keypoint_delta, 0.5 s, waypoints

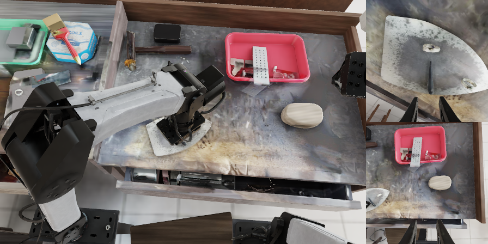R 300 397 255, 1 88 47, 100 3 -8, 28. L 2 649 241, -2 100 -1, 79 2 61, 30. Camera 705, 1 92 40, 100 -1 0

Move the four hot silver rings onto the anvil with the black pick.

R500499499496500502505500501 L506522496495499498503499503
